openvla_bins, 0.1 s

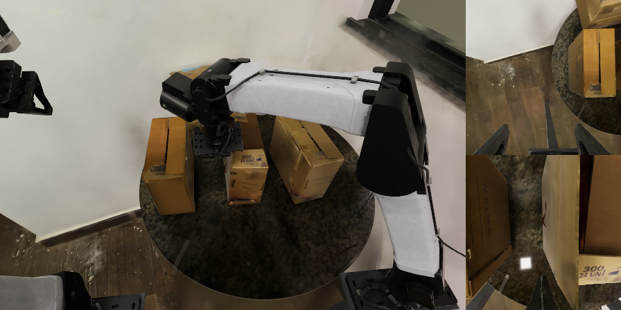R -30 -5 587, 2 35 94, 99 -10 2, 0. L -353 -76 406, -5 25 97, 100 -6 6, 69. Camera 678, 0 -65 -76

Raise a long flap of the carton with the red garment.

134 129 129 128 129 128 0 128 128 128 128 128 128 189
